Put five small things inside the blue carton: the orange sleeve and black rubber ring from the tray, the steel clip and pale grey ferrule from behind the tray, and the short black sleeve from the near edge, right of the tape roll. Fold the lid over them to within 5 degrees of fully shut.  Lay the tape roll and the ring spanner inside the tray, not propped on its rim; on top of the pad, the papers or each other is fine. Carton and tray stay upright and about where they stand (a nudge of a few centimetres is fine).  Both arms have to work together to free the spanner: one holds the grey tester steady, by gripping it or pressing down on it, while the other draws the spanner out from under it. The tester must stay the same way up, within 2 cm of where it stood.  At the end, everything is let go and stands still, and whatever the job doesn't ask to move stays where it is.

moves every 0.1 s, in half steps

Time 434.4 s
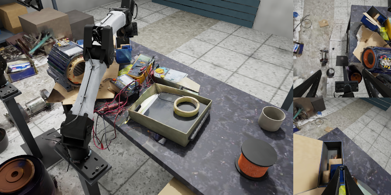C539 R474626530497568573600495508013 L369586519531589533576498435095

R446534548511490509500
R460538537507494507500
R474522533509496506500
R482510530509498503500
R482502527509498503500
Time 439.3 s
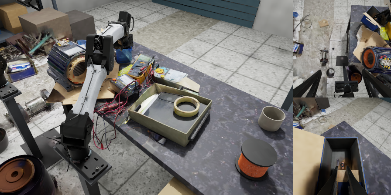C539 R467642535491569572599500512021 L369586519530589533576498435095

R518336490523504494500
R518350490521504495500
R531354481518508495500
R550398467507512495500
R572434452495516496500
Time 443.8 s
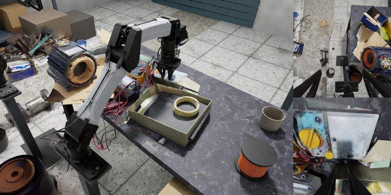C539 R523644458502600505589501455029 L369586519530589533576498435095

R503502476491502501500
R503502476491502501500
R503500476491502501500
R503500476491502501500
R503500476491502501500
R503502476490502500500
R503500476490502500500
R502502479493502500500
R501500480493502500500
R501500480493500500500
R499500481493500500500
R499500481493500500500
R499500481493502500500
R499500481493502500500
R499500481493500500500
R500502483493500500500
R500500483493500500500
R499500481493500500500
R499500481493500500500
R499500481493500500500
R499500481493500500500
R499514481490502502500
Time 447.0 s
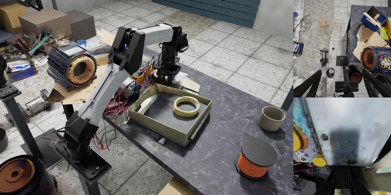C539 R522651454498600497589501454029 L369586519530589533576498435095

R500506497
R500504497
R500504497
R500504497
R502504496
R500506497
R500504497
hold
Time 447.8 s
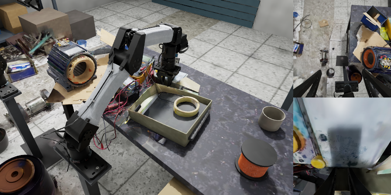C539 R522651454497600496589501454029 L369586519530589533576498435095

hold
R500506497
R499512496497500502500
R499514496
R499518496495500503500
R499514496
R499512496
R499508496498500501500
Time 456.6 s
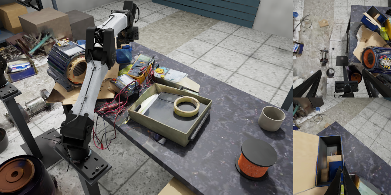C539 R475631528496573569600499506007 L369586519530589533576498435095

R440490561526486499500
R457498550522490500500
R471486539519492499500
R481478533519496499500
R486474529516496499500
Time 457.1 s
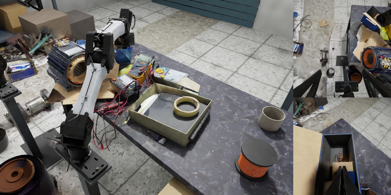C539 R470640532493573568599501510007 L369586519530589533576498435095

R487472526516496499500
R487476526514496500500
R484476523514496500500
R486474522514496500500
R485476520512496499500
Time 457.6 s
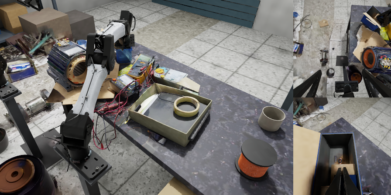C539 R470642533492572569599501510007 L369586519530589533576498435095

R485480518512498499500
R485486518510498500500
R486490515509498499500
R485488510507498500500
R486488512507498500500
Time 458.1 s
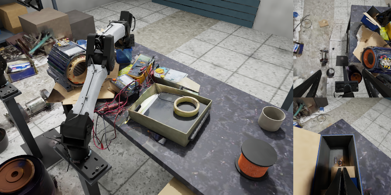C539 R469642534492571570599500511007 L369586519530589533576498435095

R487488509
R489488508
R489488508
R487488506
R489488508
R487488506
R487488506
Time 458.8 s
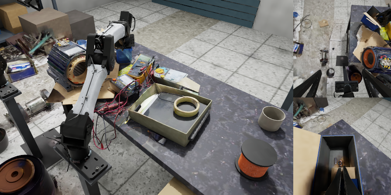C539 R469642534492570571599500511006 L369586519530589533576498435095

R487488506
R487488506
R487488506
R487488506
R487488506
R487488506
R487488506
R489488505
R489488505
R489488505
R489488505
R489488505
R489488505
R489488505
R489488505
R490484507
R491480509
R493478507506498501500
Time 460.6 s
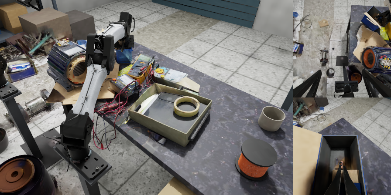C539 R469644534492571570599500511006 L369586519530589533576498435095

R493478507506498501500
R491478509506498501500
R492476510507498500500
R494476512507498500500
R494476512509500499500
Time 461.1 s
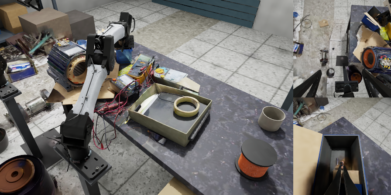C539 R469644533492572569599501511006 L369586519530589533576498435095

R494476512509500499500
R495476511509500499500
R494476509506500498500
R496476508506500498500
R495476506506500498500
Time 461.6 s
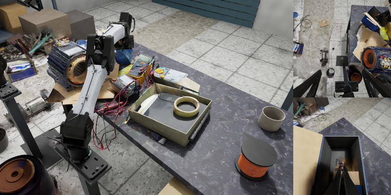C539 R468644534491571570599501512006 L369586519530589533576498435095

R496476508506500498500
R496476508506500498500
R496476508506500498514
R496476508506500498508
R496476508506500498500
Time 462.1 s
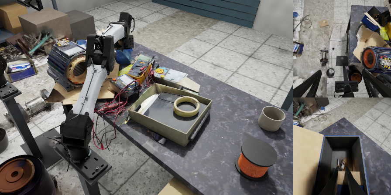C539 R468644534491571569599502512016 L369586519530589533576498435095

R499476508506500498500
R499476508506500498500
R499476508508500497500
R499480508508500497500
R500458510510500498500
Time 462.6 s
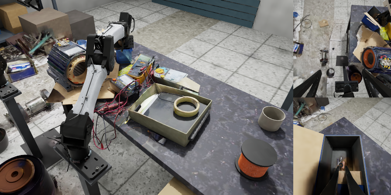C539 R468644534491572569599502512015 L369586519530589533576498435095

R501428512515500497500
R500390510521500495500
R501354512527500493500
R501356512527500493500
R512336504529506497500
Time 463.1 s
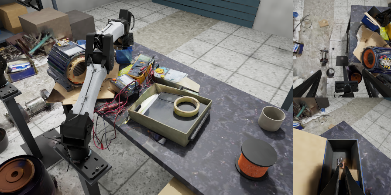C539 R468639534491570571599501512015 L369586519530589533576498435095

R512356504526506499500
R521352495526512502500
R543374485518522509500
R563392471511532516500
R582410464508542521500
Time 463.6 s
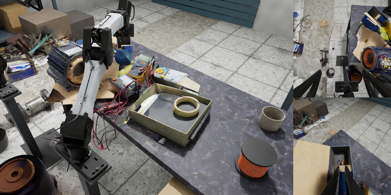C539 R471625532493566575600506504015 L369586519530589533576498435095

R591430456503546525500
R588444451498548526500
R581448451498548526500
R574448449498548526500
R572446445501548526500
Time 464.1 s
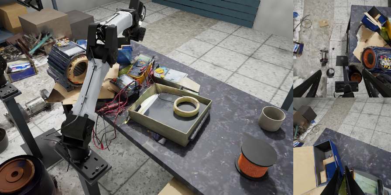C539 R487627523502572569595521475015 L369586519530589533576498435095

R572444442501550526500
R572442442502550523500
R572442442503552522500
R570446439503550522500
R566450434502552520500
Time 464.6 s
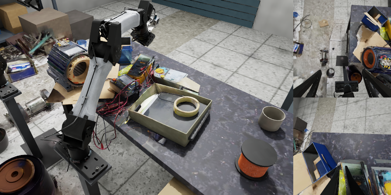C539 R499628511509578562579533448015 L369586519530589533576498435095

R566448434504552519500
R564448434504552519500
R561448433504552519500
R560450432503552518500
R557454428503554518500
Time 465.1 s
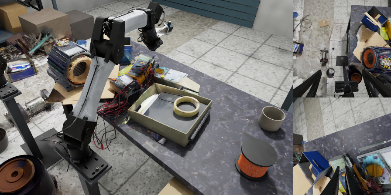C539 R510629499515583554554539426015 L369586519530589533576498435095

R553456426503554515500
R551456423503554515500
R549456424503554515500
R549454424505554514500
R547456421504554512500
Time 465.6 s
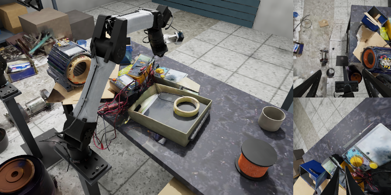C539 R518630485519587545523541412015 L369586519530589533576498435095

R543460419502556513500
R540460418502556510500
R539462417502556510500
R535466414501556509500
R535466414501556509500
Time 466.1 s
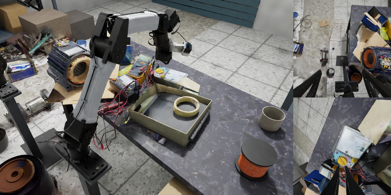C539 R524631471521591536489538408015 L369586519530589533576498435095

R532482417497554509500
R527494420495552511500
R520512435492542510500
R513520449491532509500
R511518463491524504500
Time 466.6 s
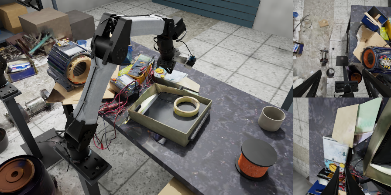C539 R527636460520595526464531412015 L369586519530589533576498435095

R509510474493516500500
R508520477491512501500
R507530478490508502500
R508534480490506502500
R508530480490506502500
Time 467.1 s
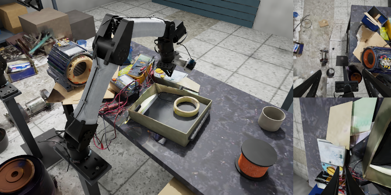C539 R527640459518596523460528413015 L369586519530589533576498435095

R508524480490506500500
R508516480492506499500
R507514483492504499500
R507518483492504499500
R507520483492504499500
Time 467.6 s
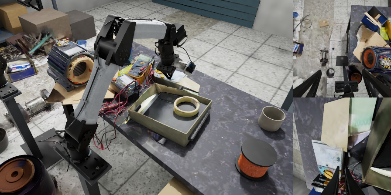C539 R526643458516597520459525412015 L369586519530589533576498435095

R507516483493504497500
R509510484493504497500
R510504486495504496500
R511500488497504495500
R512498489497504495500
R512500486497504495500
R511498488497504495500
R511500488497504495500
R511500488497504495500
R512500486497504495500
R511500488497504495500
R511500488497504495500
R511498488497504495500
R511500488497504495500
R511500488497504495500
R512498486497504495500
R512498486497504495500
R512498489497504495500
R512498489497504495500
R511498488497504495500
R511500488497504495500
R511500488497504495500
R512498489497504495500
R511498488497504495500
R511500488497504495500
R506506484496506498500
R498512480496508501500
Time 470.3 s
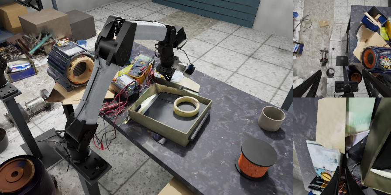C539 R526645457515597519458523412015 L369586519530589533576498435095

R501522480496508501500
R505522487499506498500
R511512495500504497500
R513512498502504496500
R513512498502504496500
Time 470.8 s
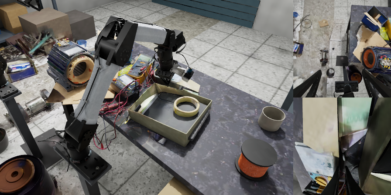C539 R525649456514598517457522412015 L369586519530589533576498435095

R512518496
R511518495
R511518495
R511518495
R510518493
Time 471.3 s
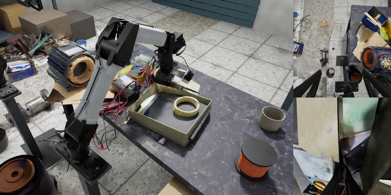C539 R525652457514597518457522413015 L369586519530589533576498435095

R510514493
R510508493
R508504494
R507502493
R507502493
R507502493
R507502493
R507502493
R507502493
R507502493
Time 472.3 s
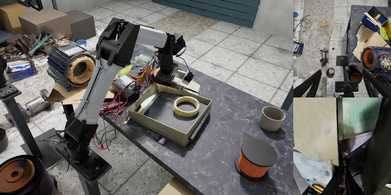C539 R526653457514597518457523413015 L369586519530589533576498435095

R506502491
R504502492
R504500495
R504496499
R503496500
R503496500
R503496500
R503496500
R503496500
R503496500
R503496500
R503496500
R503496500
R503496500
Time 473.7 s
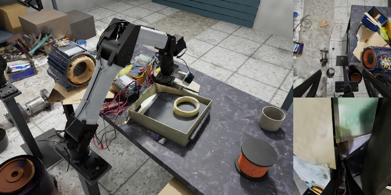C539 R526654456514597517455522413015 L369586519530589533576498435095

R502496499
R503496500
R501496502
R501496502
R500502500498500501500
R499508498
R499510498
R499514498497500502500
R498516497
R498518497
R498516497497500502500
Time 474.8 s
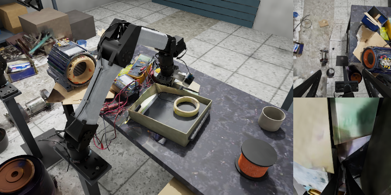C539 R526655455514598516455521413015 L369586519530589533576498435095

R496516498
R495518496495500503500
R495520496
R497520495495500503500
R500500500500500500500
hold
R500498500
hold
R500500500500500500495
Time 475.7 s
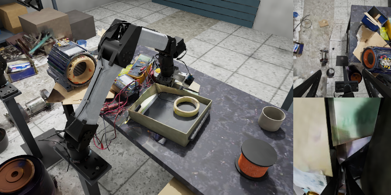C539 R526656455514598516455520413014 L369586519530589533576498435095

R498500501500500500495
R498500501500500500495
R498498501500500500495
R499500498500500500495
R499500498500500500495
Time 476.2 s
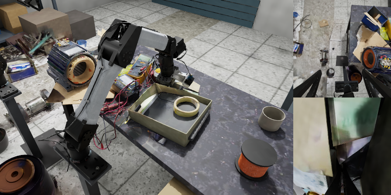C539 R526656455514598516455520413006 L369586519530589533576498435095

R499500498500500500495
R497500500500500500495
R497500500500500500507
hold
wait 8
R498480497
